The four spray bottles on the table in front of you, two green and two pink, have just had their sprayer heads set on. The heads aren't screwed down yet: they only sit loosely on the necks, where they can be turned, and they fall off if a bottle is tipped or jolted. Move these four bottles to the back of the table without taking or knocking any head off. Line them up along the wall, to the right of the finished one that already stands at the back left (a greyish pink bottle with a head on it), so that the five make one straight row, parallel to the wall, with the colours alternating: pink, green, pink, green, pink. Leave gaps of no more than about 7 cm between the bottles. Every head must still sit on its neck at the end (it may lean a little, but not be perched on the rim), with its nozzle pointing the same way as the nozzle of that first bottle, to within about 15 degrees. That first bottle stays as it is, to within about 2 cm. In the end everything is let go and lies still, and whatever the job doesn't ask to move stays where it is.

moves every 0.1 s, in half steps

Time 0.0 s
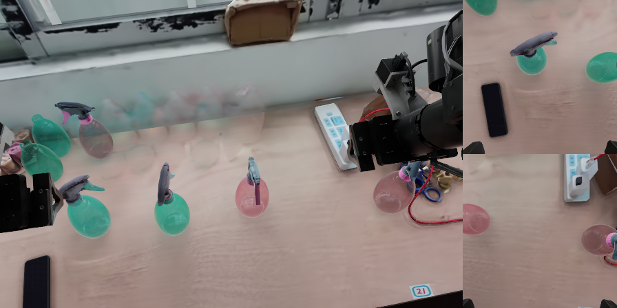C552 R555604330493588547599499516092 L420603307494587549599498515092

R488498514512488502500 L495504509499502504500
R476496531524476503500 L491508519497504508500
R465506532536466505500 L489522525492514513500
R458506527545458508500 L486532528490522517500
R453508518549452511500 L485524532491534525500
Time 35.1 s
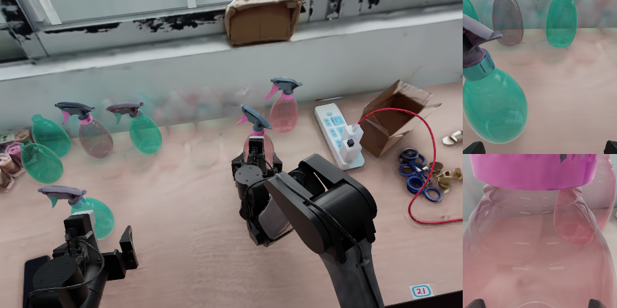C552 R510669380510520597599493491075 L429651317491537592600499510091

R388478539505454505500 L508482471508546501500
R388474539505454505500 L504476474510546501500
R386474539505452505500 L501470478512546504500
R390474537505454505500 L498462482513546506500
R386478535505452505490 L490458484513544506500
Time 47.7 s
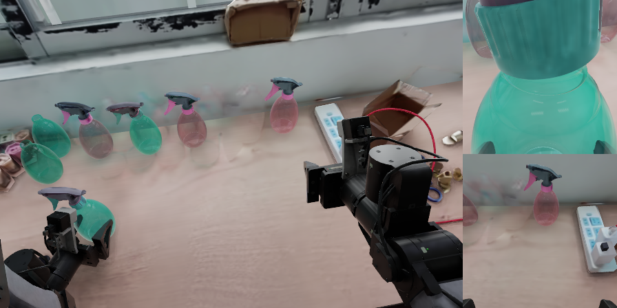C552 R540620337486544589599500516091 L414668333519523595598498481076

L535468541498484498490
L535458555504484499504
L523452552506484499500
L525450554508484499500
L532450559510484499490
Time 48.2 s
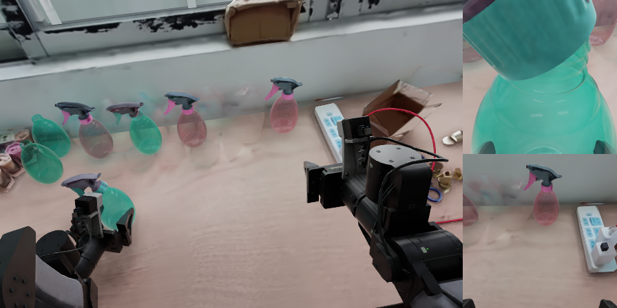C552 R540620337486544589599500516091 L426667340517527595599497483075

L546450563510486499490
L550456563510488499504
L548462563508486499500
L548466565508486497500
L525470550506486497500
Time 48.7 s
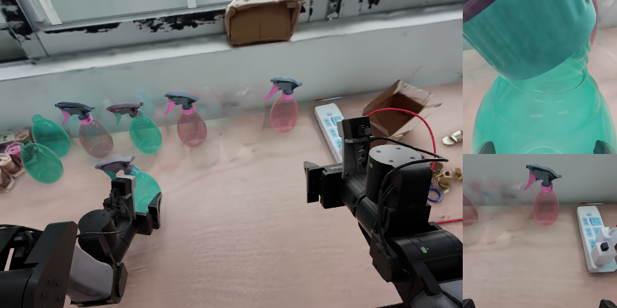C552 R540620337486544589599500516091 L441666350516527595599499483075

L525476550506486497500
L533482551505486497500
L552482560505490495500
L540480548505492495490
L534480549505490495490
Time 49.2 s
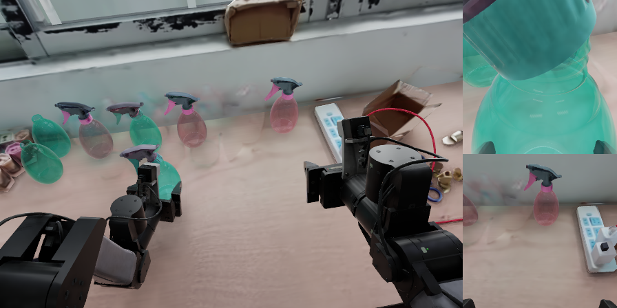C552 R540620337486544589599500516091 L452666357515528595599500484075

L539482554505488495504
L556480562505490495500
L544480548507492495500
L538480550505490495500
L539484554505488495500
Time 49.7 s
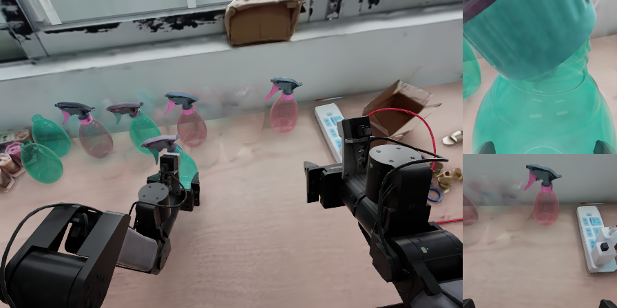C552 R540620337486544589599500516091 L462666364513528595599501486075

L554482564505490495500
L544480548505492495500
L542482548505492495500
L541484554503490494500
L555484566505492495500
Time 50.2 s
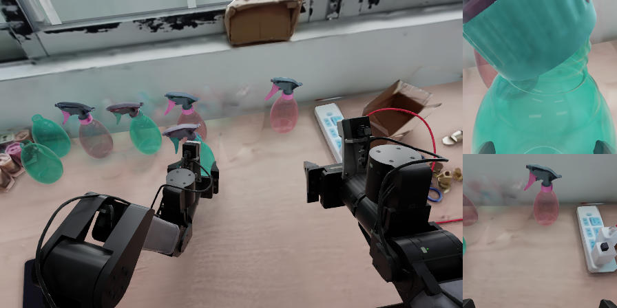C552 R540620337486544589599500516091 L474666373513529595599502486075

L544482550505494495500
L542484550503492494500
L541488556503492494500
L555488568503492494500
L544486550503494494500
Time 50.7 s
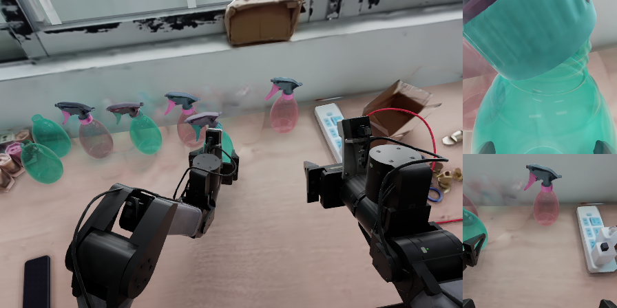C552 R540620337486544589599500516091 L485667382513529595599503486075

L539488554503494494500
L538488564503494492500
L545486581505494493500
L534486559503494492500
L530486561505496493500
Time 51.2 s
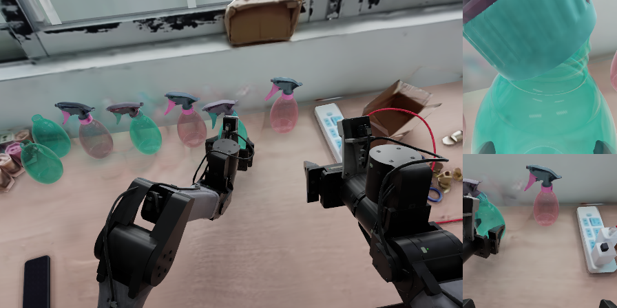C552 R540620337486544589599500516091 L494668392513528595599503486075

L523486568505494491490
L522484576507494491490
L509482570508494489504
L496478560510494489500
L487476553510496489500
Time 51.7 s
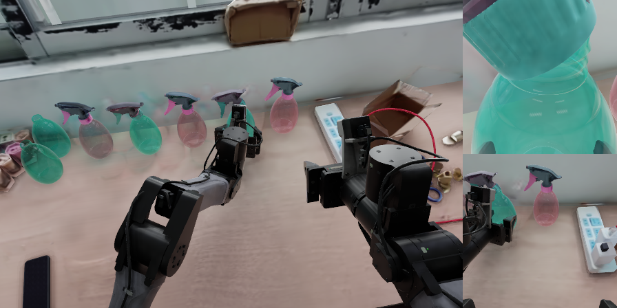C552 R540620337486544589599500516091 L500668403514525596599501486075

L488476545510496489500
L482474540510496489500
L483480534508496489500
L486486526508496489500
L491492523507496491500
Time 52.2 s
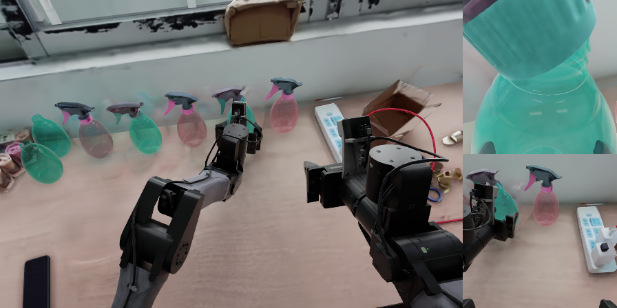C552 R540620337486544589599500516091 L500668407513524596599500487075

L493496521507496491500
L493502519507496491500
L492500517507496491500
L490500515505496493500
L490500513505496493500
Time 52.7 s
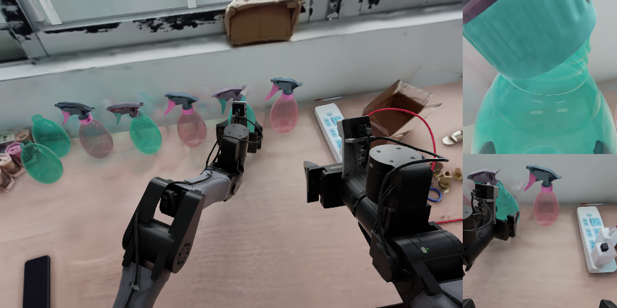C552 R540620337486544589599500516091 L500668408513522597599499487075

L490500513503496492500
L490500513503496492500
L490500513503496492500
L490500511503496494500
L489500507
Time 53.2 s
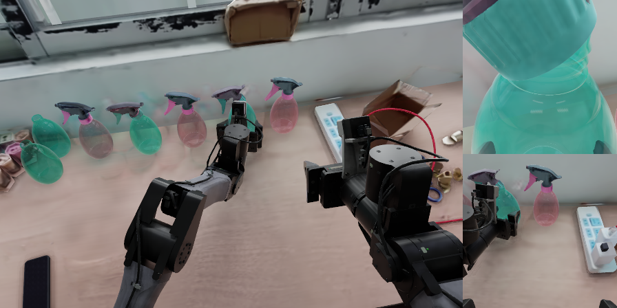C552 R540620337486544589599500516091 L500668409513520597599497487075

L489500505
L489500505
L489500505
L492498503
L494498501
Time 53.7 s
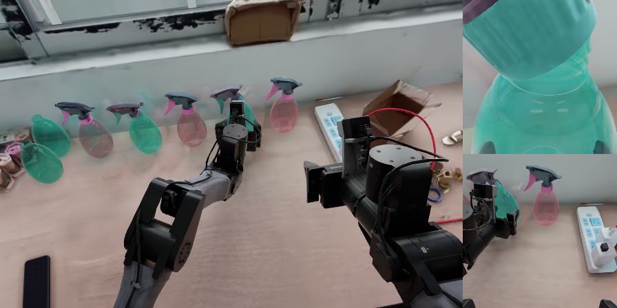C552 R540620337486544589599500516091 L499668409513519597599496488075

hold
hold
hold
L500500498500500502514
L502500498500500502505
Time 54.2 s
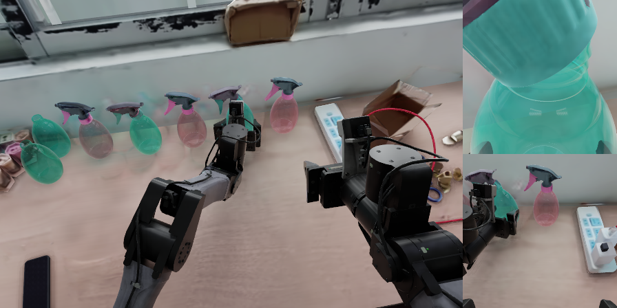C552 R540620337486544589599500516091 L499668409512519597599496489082

hold
hold
L504500499500502500511
L504500499500502502511
L502498488498502500506
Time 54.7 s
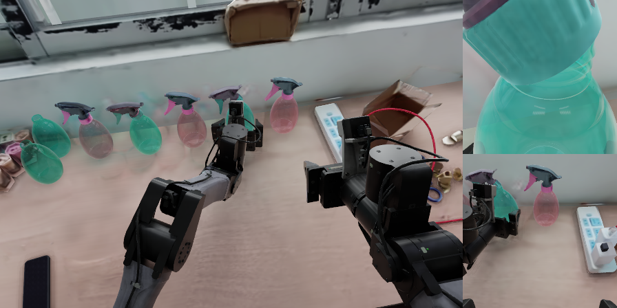C552 R540620337486544589599500516091 L499668409511519597599496489091

L499496480
L503494464496500501500
L510470457498498500500
L511434453500498498500
L505424446499496496500
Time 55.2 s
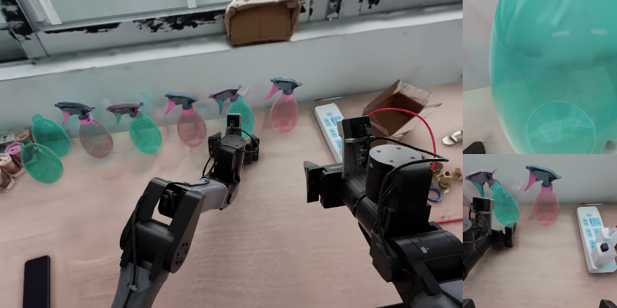C552 R540620337486544589599500516091 L495677402508529595600501491091

L507412432492498497500
L507402422490500501500
L509406437492500499500
L507384434494500499500
L506372426494502501500
